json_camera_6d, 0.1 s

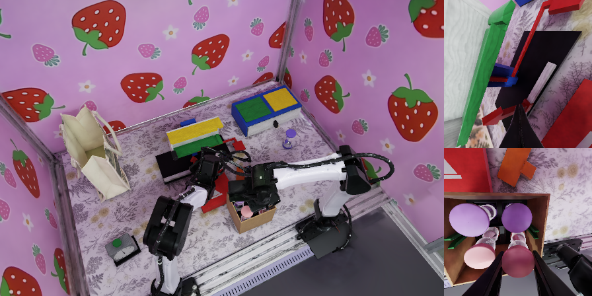R 137 190 1026, 10 37 92, 91 -41 6, 43. L -82 66 1179, -17 -35 92, 60 71 38, 0. Camera 1096, -1 -56 -83
{"right": {"position": [0.137, 0.190, 1.026], "rotation": [-0.403, -0.832, 0.382, 0.909, -0.411, 0.064], "gripper": 0.043}, "left": {"position": [-0.082, 0.066, 1.179], "rotation": [0.782, -0.617, -0.090, 0.600, 0.705, 0.377], "gripper": 0.000}}

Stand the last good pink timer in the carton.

{"right": {"position": [0.124, 0.190, 1.030], "rotation": [-0.405, -0.834, 0.375, 0.912, -0.399, 0.098], "gripper": 0.031}, "left": {"position": [-0.082, 0.066, 1.179], "rotation": [0.782, -0.617, -0.090, 0.600, 0.705, 0.378], "gripper": 0.000}}
